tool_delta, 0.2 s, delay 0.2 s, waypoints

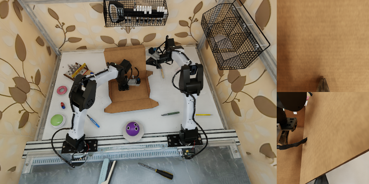R 46 748 626, -91 41 2, -1 -8 100, 0. L -91 872 498, 18 98 3, 10 2 -99, 0. Camera 889, -1 88 48, 100 1 0

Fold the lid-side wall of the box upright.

R499515500500500500501 L501503516499500502501
